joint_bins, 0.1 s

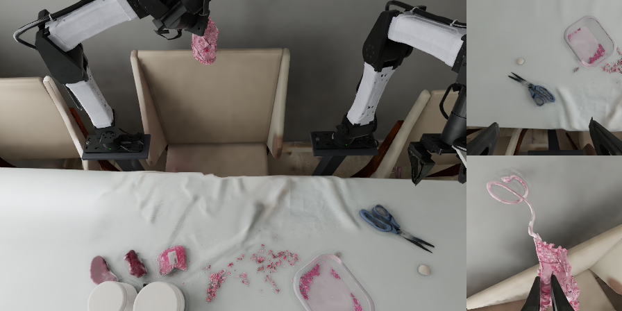R joints 103 93 110 -73 -44 -36, -193 -78 351, -77 24 -59, 39 91 -13, 9. L joints 12 77 99 -84 7 12, 278 441 312, 50 0 -87, -2 -100 -1, 92. Camera 499 1 842, -47 1 -88, 2 100 0

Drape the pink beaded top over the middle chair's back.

131 127 127 133 133 118 0 128 128 128 128 128 128 255
